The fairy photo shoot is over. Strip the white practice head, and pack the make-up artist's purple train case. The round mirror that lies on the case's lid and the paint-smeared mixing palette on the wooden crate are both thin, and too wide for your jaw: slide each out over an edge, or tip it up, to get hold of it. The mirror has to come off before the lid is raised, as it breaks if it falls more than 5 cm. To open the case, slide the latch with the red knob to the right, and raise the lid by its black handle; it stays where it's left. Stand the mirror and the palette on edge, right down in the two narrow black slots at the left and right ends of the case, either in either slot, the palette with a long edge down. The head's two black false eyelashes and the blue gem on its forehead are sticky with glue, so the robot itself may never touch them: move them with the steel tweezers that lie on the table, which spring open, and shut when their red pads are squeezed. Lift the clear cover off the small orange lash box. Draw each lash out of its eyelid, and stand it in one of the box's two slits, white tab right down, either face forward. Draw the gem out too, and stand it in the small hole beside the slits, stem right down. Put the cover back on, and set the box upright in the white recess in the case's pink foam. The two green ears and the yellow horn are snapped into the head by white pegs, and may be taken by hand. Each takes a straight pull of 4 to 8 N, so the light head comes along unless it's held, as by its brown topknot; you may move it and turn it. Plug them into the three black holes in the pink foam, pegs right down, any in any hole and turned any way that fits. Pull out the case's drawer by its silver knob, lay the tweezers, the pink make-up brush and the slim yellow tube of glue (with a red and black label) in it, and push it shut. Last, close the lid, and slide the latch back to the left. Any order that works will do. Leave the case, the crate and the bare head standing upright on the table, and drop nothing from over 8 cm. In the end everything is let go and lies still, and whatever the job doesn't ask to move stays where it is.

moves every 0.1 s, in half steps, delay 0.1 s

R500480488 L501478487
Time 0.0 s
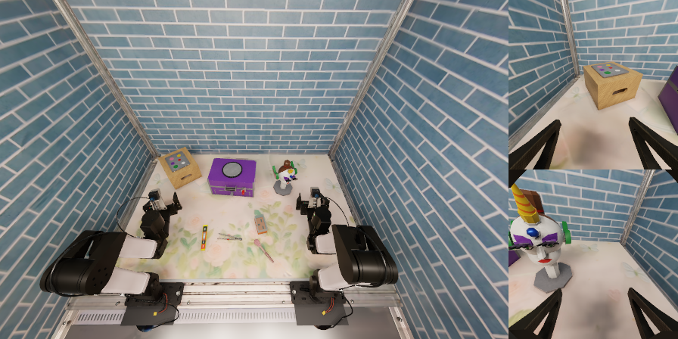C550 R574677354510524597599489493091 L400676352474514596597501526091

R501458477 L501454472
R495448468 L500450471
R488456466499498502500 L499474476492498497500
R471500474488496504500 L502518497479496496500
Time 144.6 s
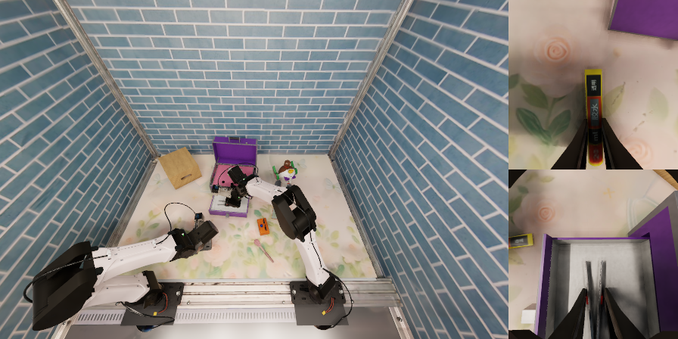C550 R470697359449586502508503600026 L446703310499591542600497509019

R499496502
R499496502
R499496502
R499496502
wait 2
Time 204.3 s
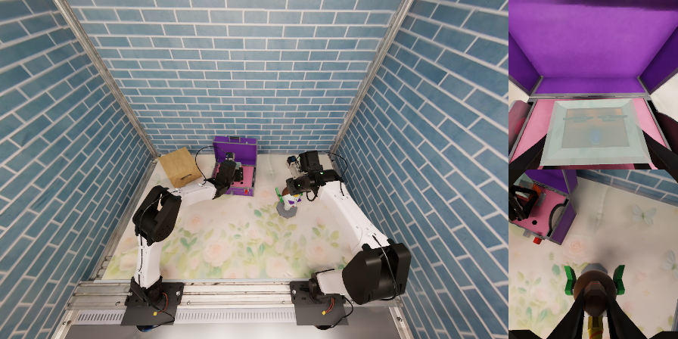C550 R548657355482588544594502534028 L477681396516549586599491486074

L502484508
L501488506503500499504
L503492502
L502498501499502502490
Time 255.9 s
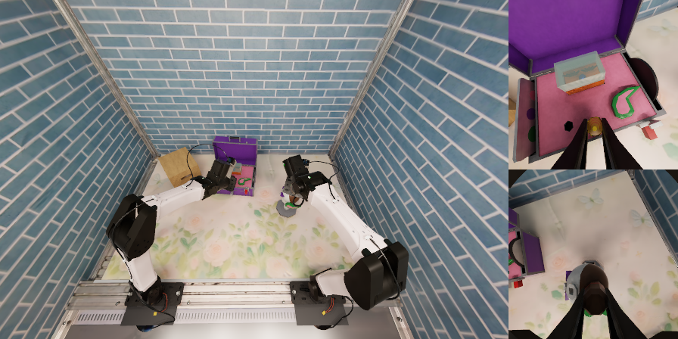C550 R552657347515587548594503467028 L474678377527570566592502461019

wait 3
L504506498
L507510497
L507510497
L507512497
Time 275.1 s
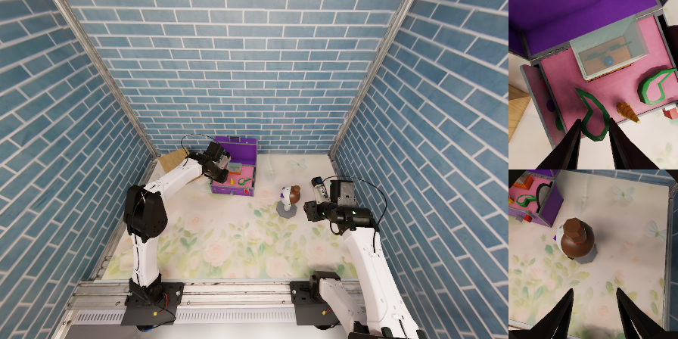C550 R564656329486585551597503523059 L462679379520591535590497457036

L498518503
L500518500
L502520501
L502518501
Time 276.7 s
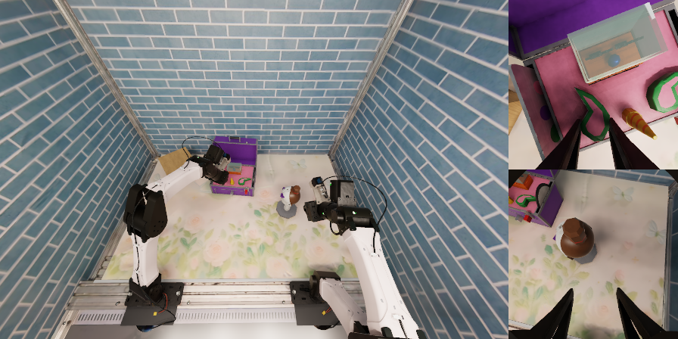C550 R565656329486585551597503523059 L462683380521590537590497457036

L497502493
L497502493
L497502493
L497502493
L497502493
L499502494
L502504494506500499490
L505506492513502494490
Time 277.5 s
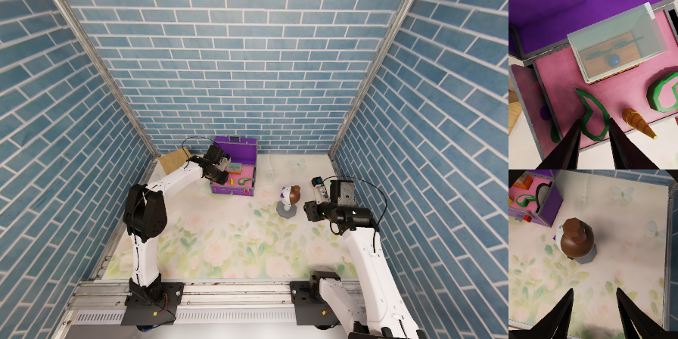C550 R565656329486585551597503523059 L462683380521590538590497457036

L504510493520502491490
L506510499523502491490
L506506502516502494490
L508502503509502497490
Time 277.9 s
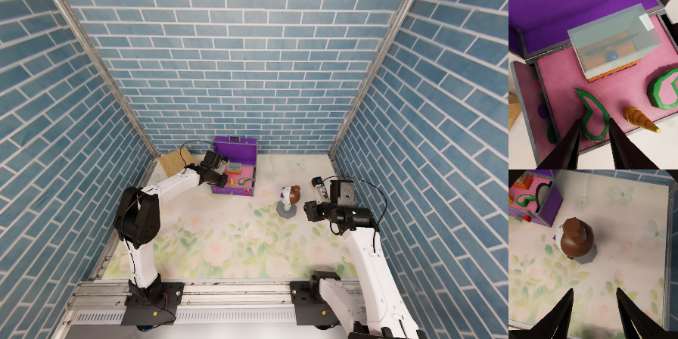C550 R565656329486585551597503523059 L462685379525584548590498456036

L508502503
L506504502
L504504500
L504504500
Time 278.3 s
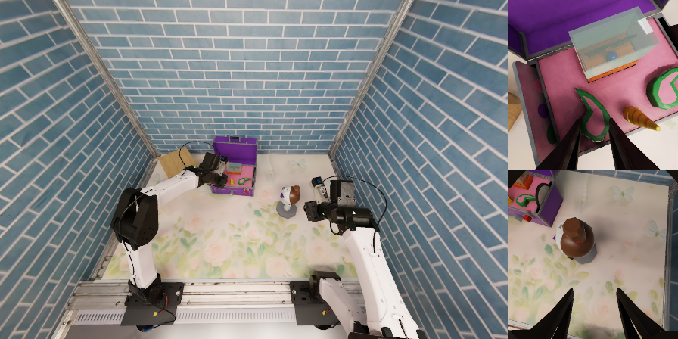C550 R565656329486585551597503523059 L462685379525584548590498456036

L504504500500500500514
L503504502500500500511
L503504502500500500508
L504504500
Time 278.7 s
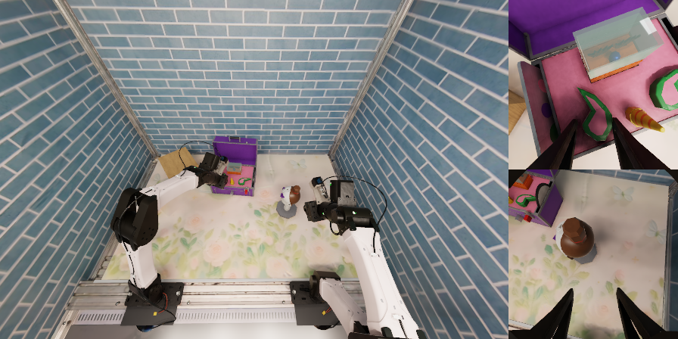C550 R565656329486585551597503523059 L461685379524584549590500457047

L506504499
L506504499
L504504500
L504504500
L504504500
L504504500
L504504500
L504504500
L504504500
L504504500
L504504500
L503504499
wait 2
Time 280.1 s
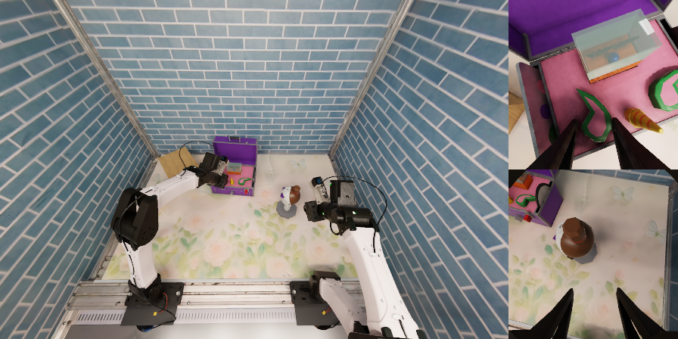C550 R565656329486585551597503523059 L462685380525583550590499457047

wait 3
L497474493
L494446487
L494416487502498501500
L493388493508496498500
L503350525529490492500
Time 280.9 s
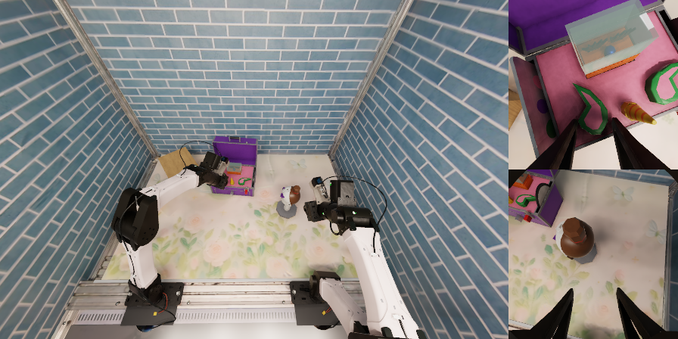C550 R565656329486585551597503523059 L462684377523586545590499456047

L510318554547486490500
L523296582565480485500
L529284599576474482500
L530288612585468476533
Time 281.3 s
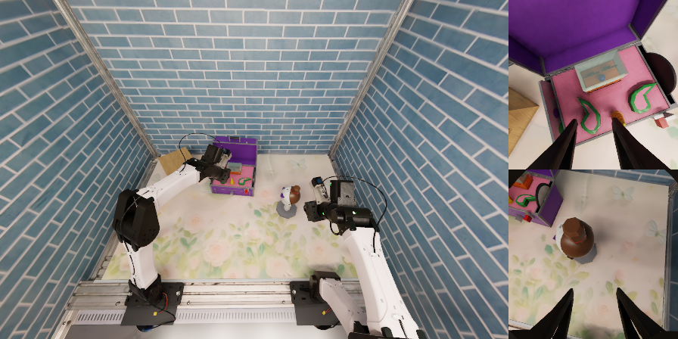C550 R565656329486585551597503523059 L468669384523578558591503459047

L528294623587464473533
L526310629588460467518
L527322632586458463500
L517342613577462462500
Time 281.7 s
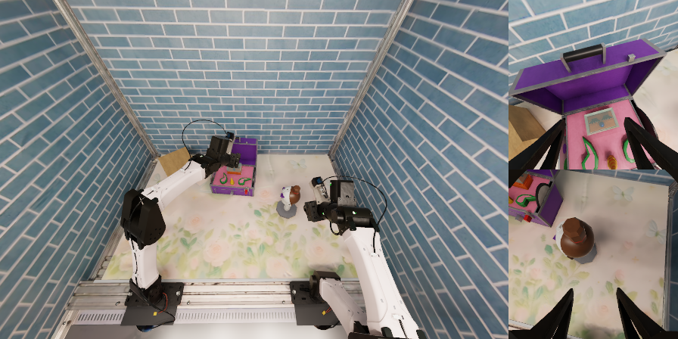C550 R565656329486585551597503523059 L476653401521553582596507472079

L509350596569466464500
L492374576555474471500
L482394565544480476500
L479400544536486481500
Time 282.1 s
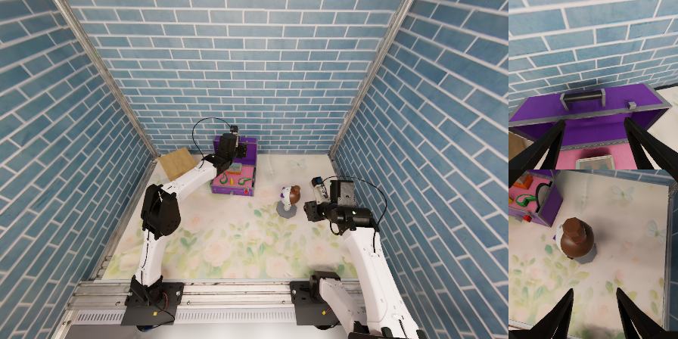C550 R565656329486585551597503523059 L481650413516537591598504481079

L478404526531488482500
L476402515527490484500
L475402513524490485500
L475406513524490485500
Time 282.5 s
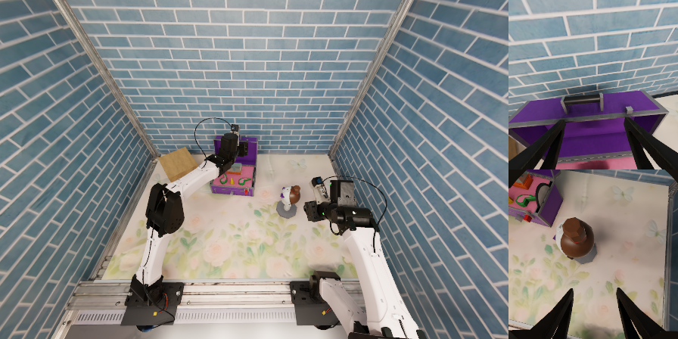C550 R565656329486585551597503523059 L482650415516533593598502482079

L474408511523490486500
L475418510520492487500
L478436505515494491500
L484450499510496495500
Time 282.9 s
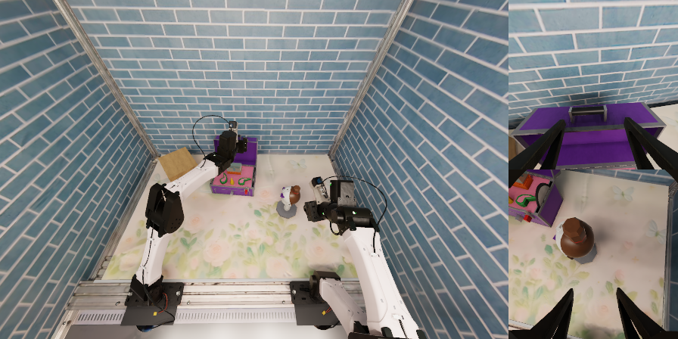C550 R565656329486585551597503523059 L480644418514526595599500485079

L494460494508498495500
L500464493
L502472494
L503484495
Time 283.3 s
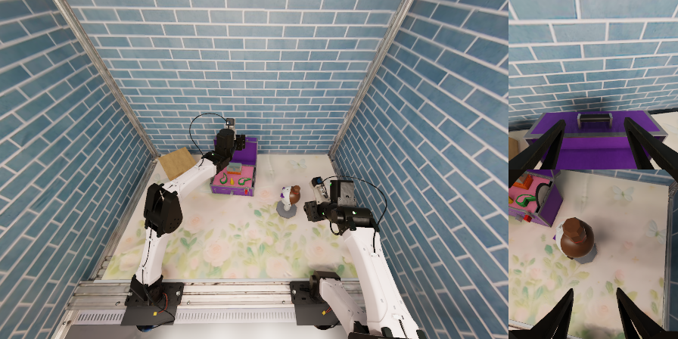C550 R565656329486585551597503523059 L478639418513522597599498487079

L505500496
L506510499
L504514498
L503514499
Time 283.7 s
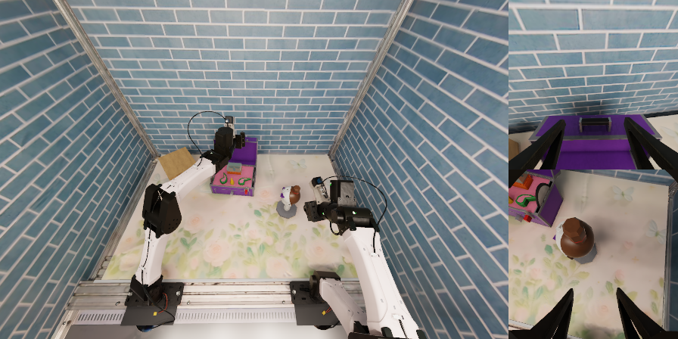C550 R565657329486585551597503523059 L478637418513521597599497487079

L503514499
L502514501
L502512501
L500512500
L502512501
L502512501
L502512511
L502510518
L504510524
L505518522
L504534524494500506500
L501544527491500506500
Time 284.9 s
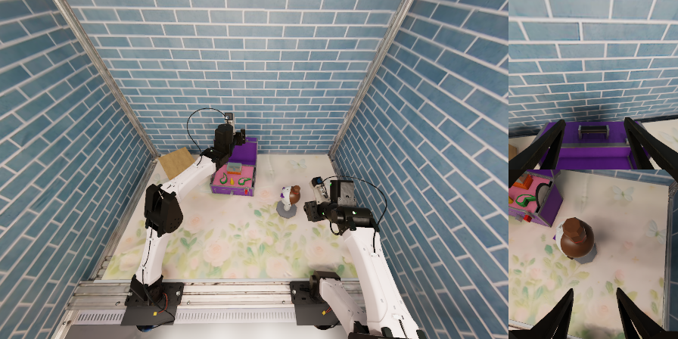C550 R565657329486585551597503523059 L479633419513518597599496487079

L500542529492500505500
L498542525492500505500
L496542524494500506500
L499538521495500504500
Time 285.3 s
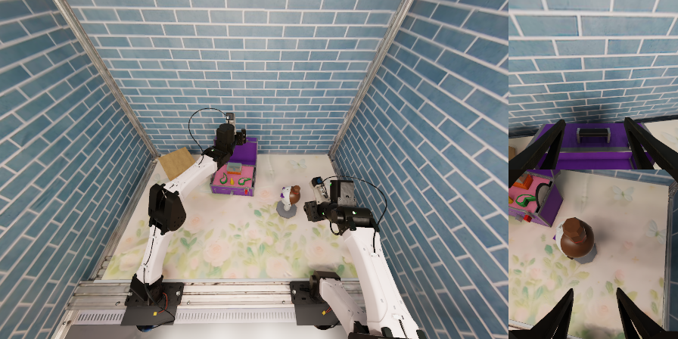C550 R565657329486585551597503523059 L479635421513519597599497488079

L501536517495502504500
L500532514495502504500
L500528514
L499528513
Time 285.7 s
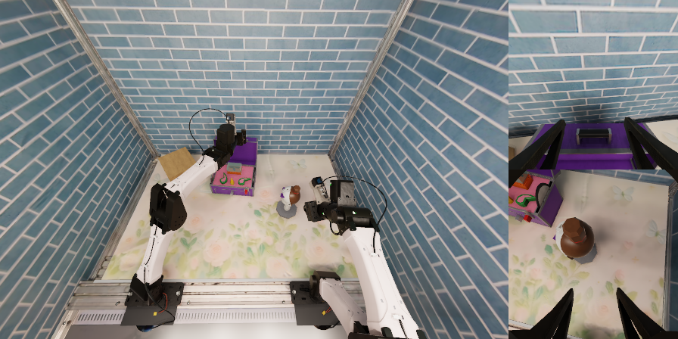C550 R565657329486585551597503523059 L479636422513520597599497488079

L499528513
L498528511
L500522507
L501508503
